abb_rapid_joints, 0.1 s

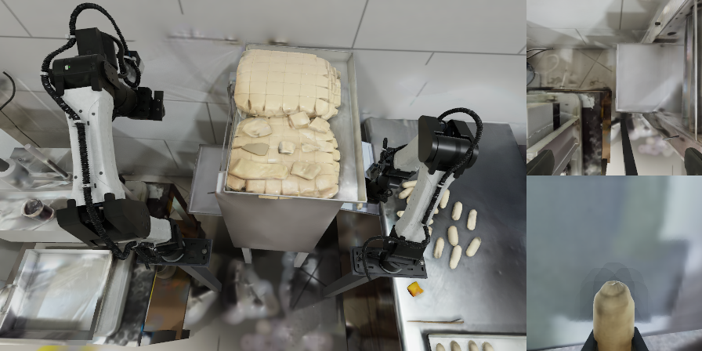R joints -8 124 42 -11 -15 6, 255 -300 54, -1 27 -96, -24 -94 -26, 20. L joints 14 77 97 -84 5 12, 273 363 487, 45 2 -89, 1 -100 -2, 94. Camera -183 43 1047, 46 2 -89, 5 -100 0
T_ROB_R: MoveAbsJ [-7.7,124.5,42.3,-10.8,-15.4,5.9], vmax, fine, tool0;
T_ROB_R: g_MoveTo 20.3;
T_ROB_L: MoveAbsJ [13.9,77.0,97.1,-83.7,5.1,12.2], vmax, fine, tool0;
T_ROB_L: g_MoveTo 94.0;

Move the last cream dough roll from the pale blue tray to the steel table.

T_ROB_R: MoveAbsJ [-9.6,117.9,42.0,-16.6,-15.2,4.2], vmax, fine, tool0;
T_ROB_R: g_MoveTo 19.7;
